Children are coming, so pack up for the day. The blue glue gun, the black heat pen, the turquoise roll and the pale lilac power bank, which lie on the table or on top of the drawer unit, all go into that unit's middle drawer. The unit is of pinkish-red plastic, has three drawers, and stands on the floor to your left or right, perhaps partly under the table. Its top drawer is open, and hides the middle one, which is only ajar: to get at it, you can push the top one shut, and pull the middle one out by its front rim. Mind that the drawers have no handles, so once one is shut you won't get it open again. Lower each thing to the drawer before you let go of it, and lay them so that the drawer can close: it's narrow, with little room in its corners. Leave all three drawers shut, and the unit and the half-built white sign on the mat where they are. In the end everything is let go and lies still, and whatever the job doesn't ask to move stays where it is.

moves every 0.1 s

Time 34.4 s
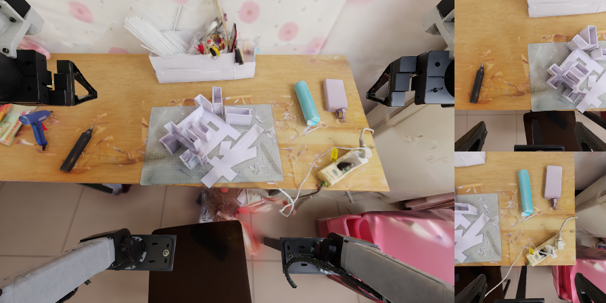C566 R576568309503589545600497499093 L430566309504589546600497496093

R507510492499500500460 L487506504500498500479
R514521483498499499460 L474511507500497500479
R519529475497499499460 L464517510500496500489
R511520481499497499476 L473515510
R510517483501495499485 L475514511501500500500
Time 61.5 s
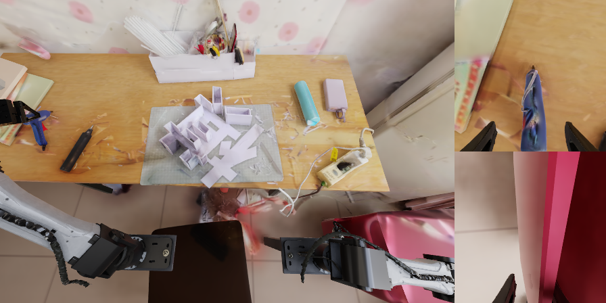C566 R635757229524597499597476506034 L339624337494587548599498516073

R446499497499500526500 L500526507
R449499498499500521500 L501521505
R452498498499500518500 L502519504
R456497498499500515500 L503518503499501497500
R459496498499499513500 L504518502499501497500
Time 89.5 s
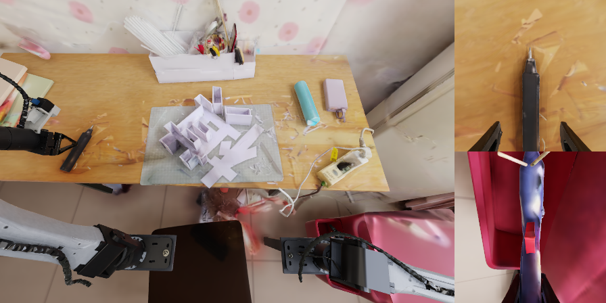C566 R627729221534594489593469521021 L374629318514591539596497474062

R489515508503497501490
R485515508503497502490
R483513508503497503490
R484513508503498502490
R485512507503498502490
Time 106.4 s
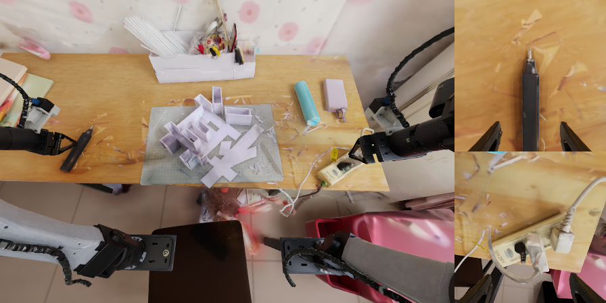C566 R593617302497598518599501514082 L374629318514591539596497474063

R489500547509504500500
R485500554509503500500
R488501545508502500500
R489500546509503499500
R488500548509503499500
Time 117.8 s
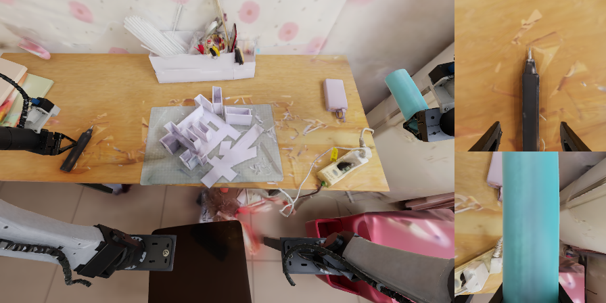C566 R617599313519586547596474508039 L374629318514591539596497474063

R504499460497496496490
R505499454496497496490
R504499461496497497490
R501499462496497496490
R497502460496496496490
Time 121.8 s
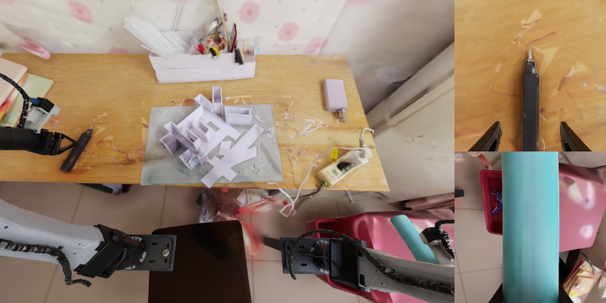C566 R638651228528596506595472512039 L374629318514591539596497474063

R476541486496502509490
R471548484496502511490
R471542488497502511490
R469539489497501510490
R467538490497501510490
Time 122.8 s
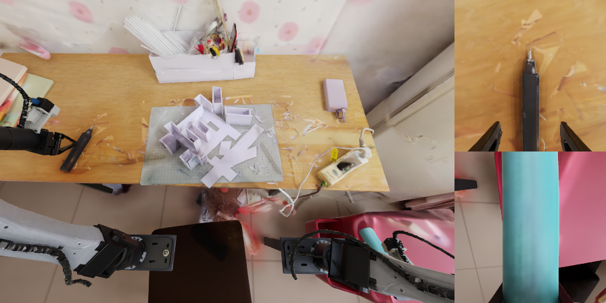C566 R627678220516599499598484508039 L374629318514591539596497474063

R463534498499501510490
R468534498499500508490
R473536499499500505490
R469543500500500507490
R470546501500500506490
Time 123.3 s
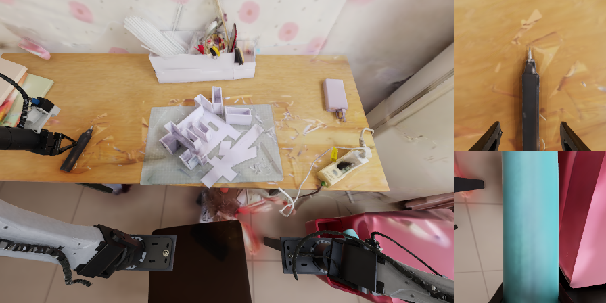C566 R620692219511599499599489507039 L374629318514591539596497474063

R477545500500500504490
R484540500499500502490
R486541501499500501490
R487541502500500500490
R483538504501500501490
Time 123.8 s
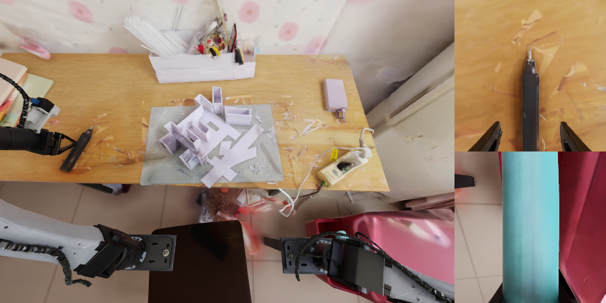C566 R622709217516599497599485507039 L374629318514591539596497474063

R484539505501500500490
R488540506502500499490
R488533506502499499490
R489531508503499499490
R489527509503500498490
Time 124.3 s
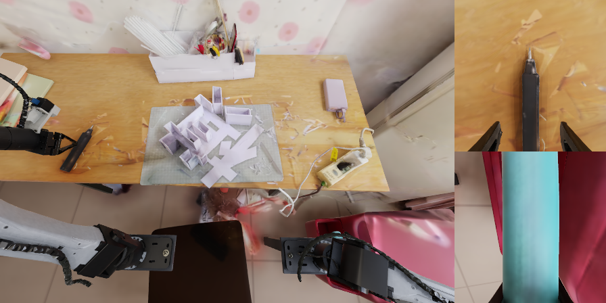C566 R625722217523597496597477507039 L374629318514591539596497474063

R490528509504500498490
R485520510504500501490
R484517510504500502490
R484515509504500502490
R483517510504500502490
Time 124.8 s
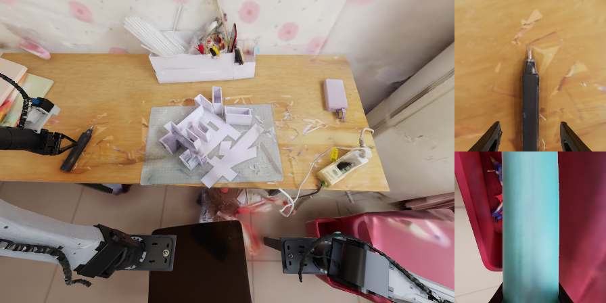C566 R630729216531595496595469508039 L374629318514591539596497474063

R479516511504500503490
R477515511504500504490
R478514511504501504490
R479514510504501504490
R479514510504501504490
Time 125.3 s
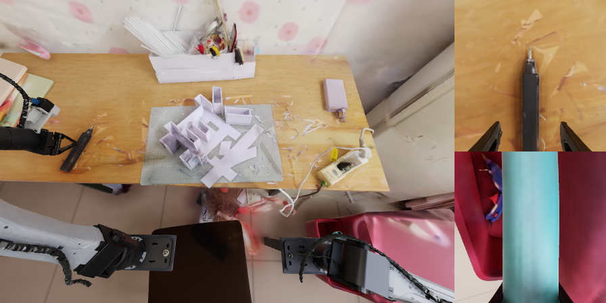C566 R631732217535594496593465509039 L374629318514591539596497474063

R477512510504501505490
R475509511504501506490
R474507511504501507490
R474507511504501507490
R474507511504501507490
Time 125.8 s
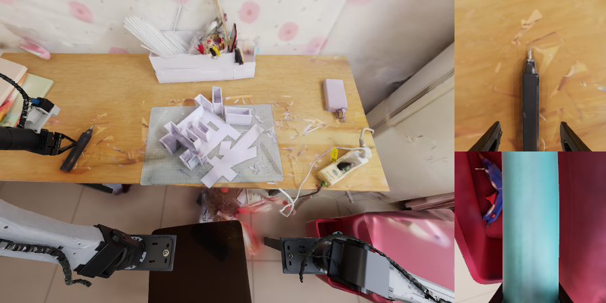C566 R632733217536593497593464509039 L374629318514591539596497474063

R474507510504501507490
R475507510504501507490
R479505508503501506490
R486503505502501504490
R494501502
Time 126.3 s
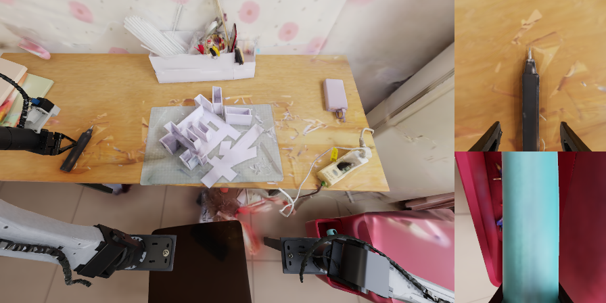C566 R626735219531595499595469508039 L374629318514591539596497474063

hold
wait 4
R501503500
R502505500
R502507499
R504508499
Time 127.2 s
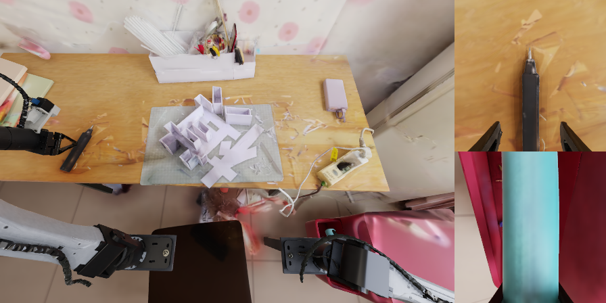C566 R625736220530595499595470507039 L374629318514591539596497474063

R505509499
R505508499
R505509499
R505509500
R505508500
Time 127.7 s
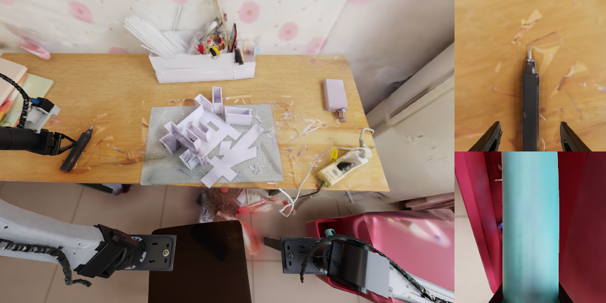C566 R626740219531595499595470506039 L374629318514591539596497474063

R504508500
R505509499
R505508499
R505508499
R505508500
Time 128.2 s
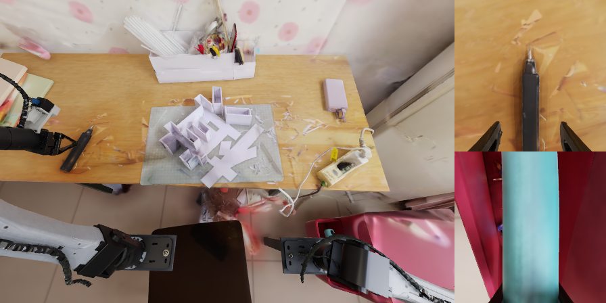C566 R626742219531595499595470506039 L374629318514591539596497474063

R505508500
R505509500
R505509500
R505508500
R504508501
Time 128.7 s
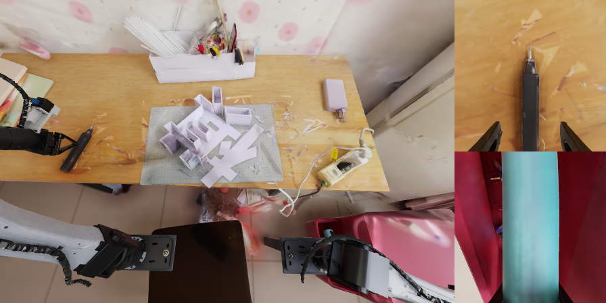C566 R627746219531595499595469505039 L374629318514591539596497474063

R505509501
R505509501
R505509501
R505508501
R505508501
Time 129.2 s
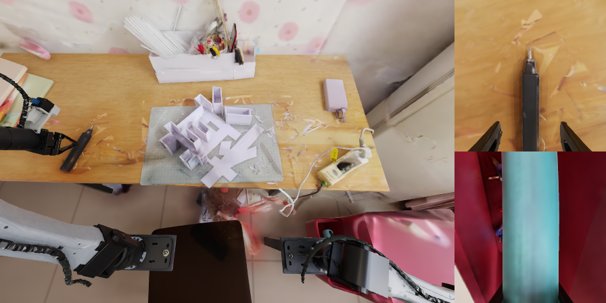C566 R627749219531595499595469505039 L374629318514591539596497474063

R505508501
R505509502
R505508502
R505508502
R506509502
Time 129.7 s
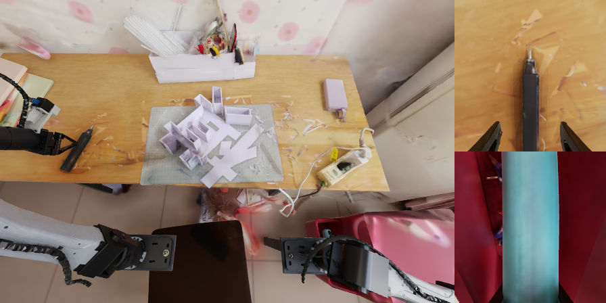C566 R628752219531595499595469505039 L374629318514591539596497474063

R506508501
R506508501
R505508501
R505508501
R505509502
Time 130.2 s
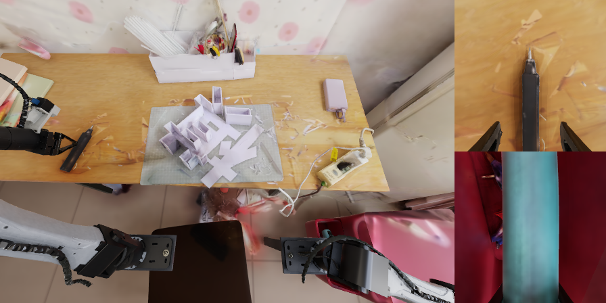C566 R629755219531595500595469505039 L374629318514591539596497474063

R505509502
R505508502
R505508501
R505509501
R505508501
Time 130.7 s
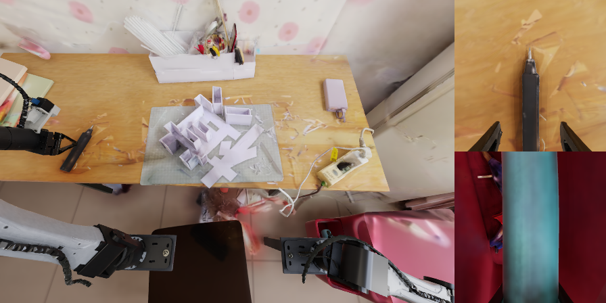C566 R629758219531595500595469505039 L374629318514591539596497474063

R505508501
R505509501
R506508501
R505508501
R504508501
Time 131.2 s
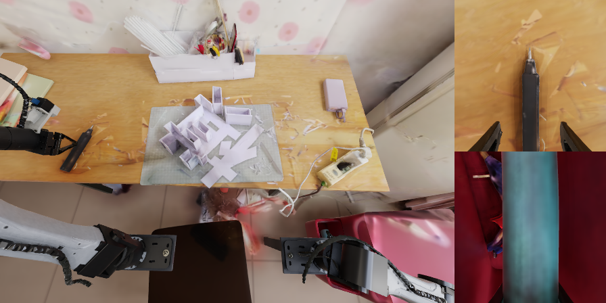C566 R630761219531595500595469505039 L374629318514591539596497474063

R505508501
R503506501
R501504502
R500503502
R500502502
R500502502
R500502502
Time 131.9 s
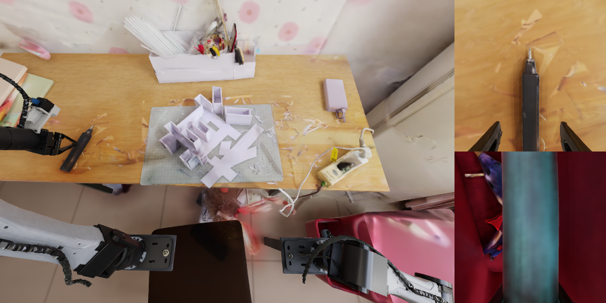C566 R631762219531595500595469506039 L374629318514591539596497474063

R500502501
hold
hold
hold
hold
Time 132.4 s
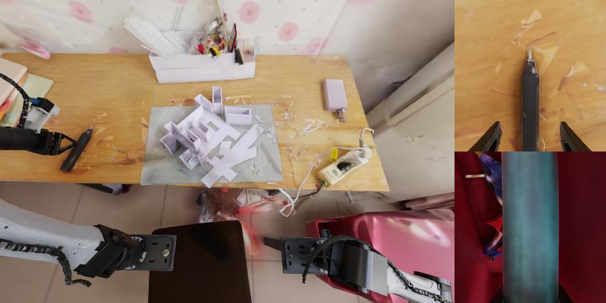C566 R631763219531595499595469506039 L374629318514591539596497474063

hold
hold
R500500500500500500514 L499512496
R500500500500500500514 L499524493
R499500500500500500513 L501530495
R493501501 L500530500
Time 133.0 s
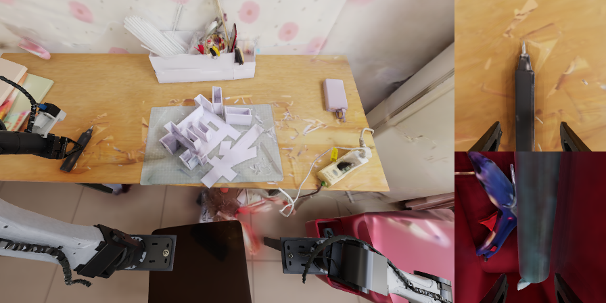C566 R633762219533594499594467507051 L375634317515591538596495473063

R493491501 L497525504
R493481501 L498521505
R493467501 L499518504
R498458499 L500517503
R507466496 L501514501
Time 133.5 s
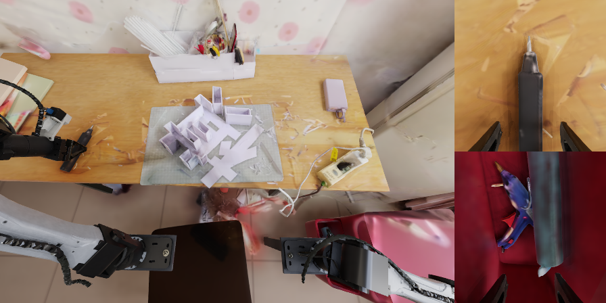C566 R626754222526596501596474507051 L374640318513591540596497473063

R515463493499500497500 L502511500
R522458490498500496500 L502509500
R522448490497500496500 L502508500
R525460489497500495500 L503508499
R523461490497500495500 L503508499
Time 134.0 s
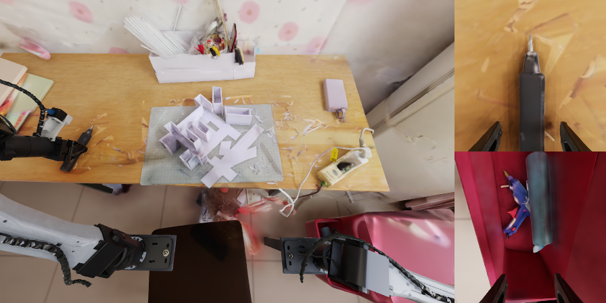C566 R626740221524597501597476506051 L374641318513591540596498473063

R517460492498500498500 L503508499
R510451494498500500500 L502505499
R515462493 L501502500
R518462491498500498500 L501502499
R513461493498500500500 L501502499
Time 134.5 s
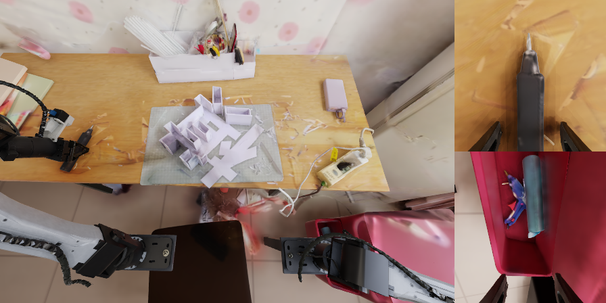C566 R626727220520598500598480506051 L374642318514591539596497473063

R507452495498500502500 L501502499
R511462495 L501502499
R512462495498500500500 L501502499
R508461496499499502500 L501502499
R504452498499499503500 L501502499
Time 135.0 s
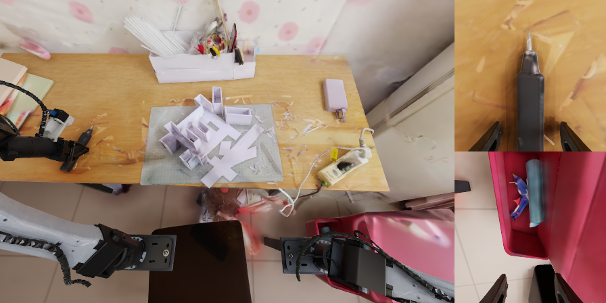C566 R625712220515599499599485505051 L374642318514591539596497473063

R508463498 L501502499
R507463498499499501500 L501502499
R503462499499499504500 L501502499
R500453500499499505500 L501502499
R506462499 L501502499
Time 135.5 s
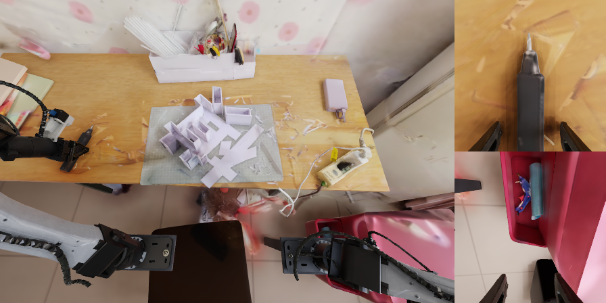C566 R625697219511599499599489506051 L374642318514591540596497474063

R506478499 L501502499499500500460
R501492500 L501502499499500500460
R501496500 L502501498499500500460
R505496499 L503501497498500499475
R508495499 L503501497498500499476
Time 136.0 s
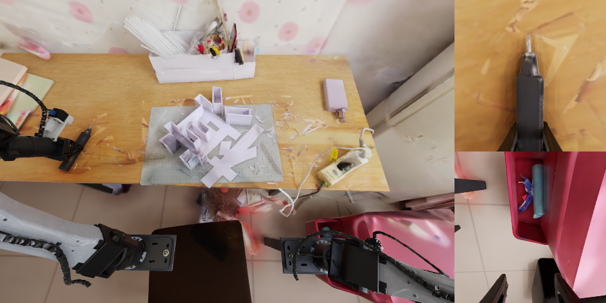C566 R624694219508600499600493506051 L373642319512590541596499474025

R508495499499499497500 L503501497498500499476
R508496499 L503501497
R507496498 L503501497
R506497498 L503501497
R504498499 L503501497
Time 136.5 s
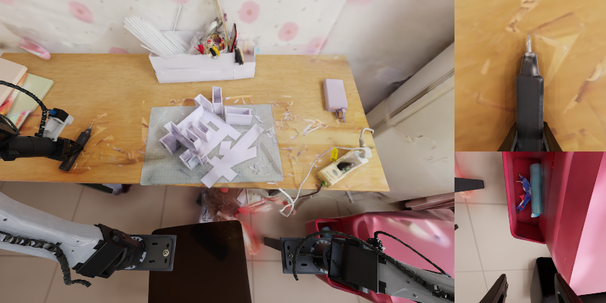C566 R625693219509600498599491506051 L373642319512590541596499474025

R503499499 L503501497
R503500499 L503501497
R502500499 L503486497
L503474497
L502470497
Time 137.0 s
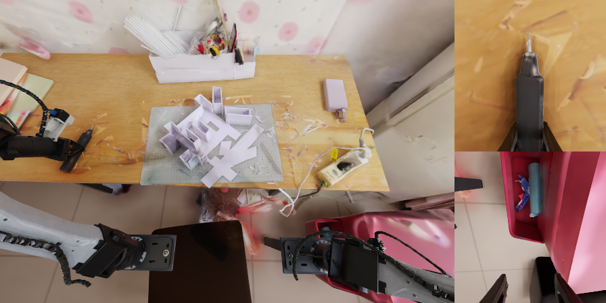C566 R625693219510599498599490506051 L375641318516591537596494474025

L498463500
L492457504504500504490
L488453509506500506490
L485451512508500508490
L484453513509500509490
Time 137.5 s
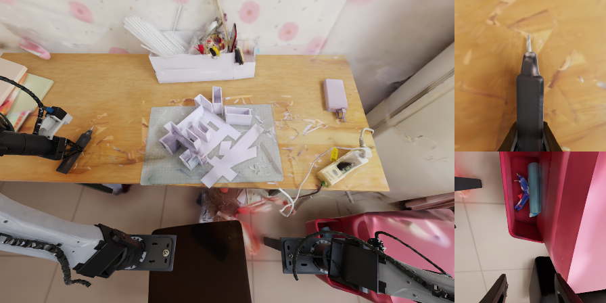C566 R626693219510599498599490506051 L378636315520592532596488474025

L485457512509500509490
L485460512508500508490
L484461513508500509490
L484460514509500509490
L485461513509500509490
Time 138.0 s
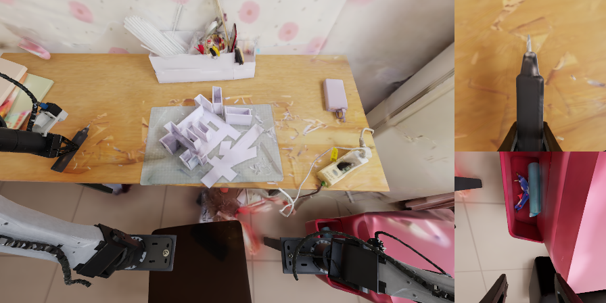C566 R626693219510599498599490507051 L378633315521593531596487474025

L485463513509500509490
L484465514510500509490
L484467514510500509490
L484468514510500509490
L484468514510500509490
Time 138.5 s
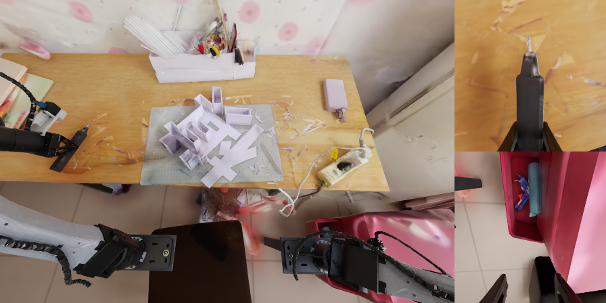C566 R626693219510599498599490507051 L378631315521593531596487474025

L483468514510500510490
L485471513509500509490
L490481510507500506490
L495493505504501502490
L499502502
